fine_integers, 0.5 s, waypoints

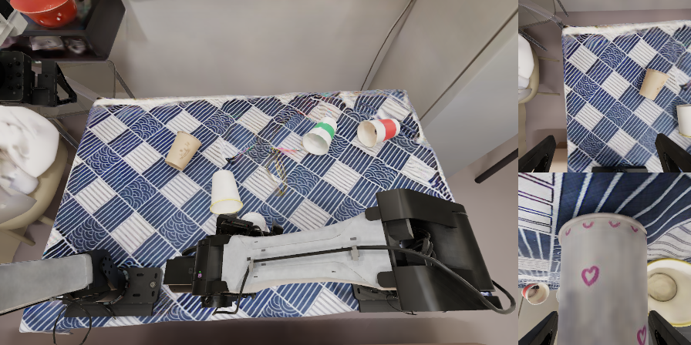R 121 4 71, 68 -18 -71, 24 97 -1, 83. L 273 353 297, 44 1 -90, -1 -100 -1, 95. Camera -33 -1 617, 45 -1 -89, -1 -100 1
12138,441,7133,2773,23435,-1338,8315,27311,35342,29723,-30531,185,-7040,9458

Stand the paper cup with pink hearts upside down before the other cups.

11751,-293,10189,2676,23387,-1792,9444,27302,35339,29723,-30533,185,-7037,9460
